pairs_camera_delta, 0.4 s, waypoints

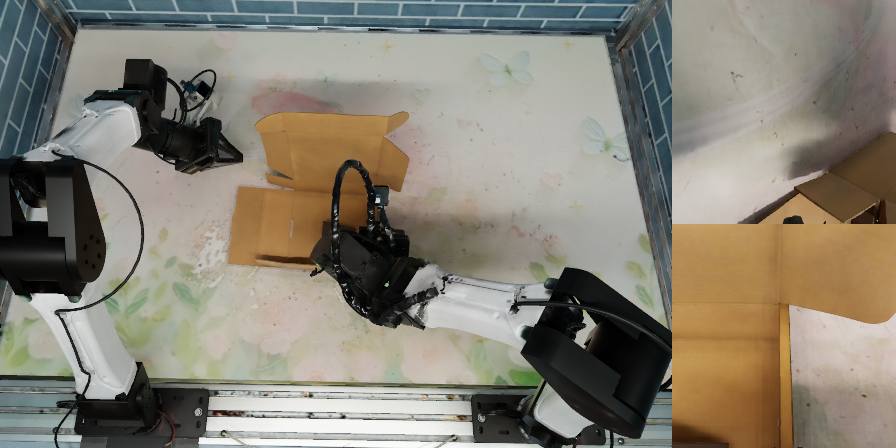R 67 7 845, 7 -48 88, 100 4 -5, 7. L -176 -118 883, 69 15 70, 72 -24 -65, 0. Camera 839, 0 -36 -93

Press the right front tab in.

R: position x=+0 y=-1 z=+0 rotation rx=+0.3 ry=-0.2 rz=+0.4 grip=-5 | L: position x=+1 y=-3 z=-8 rotation rx=+1.1 ry=+0.6 rz=-0.1
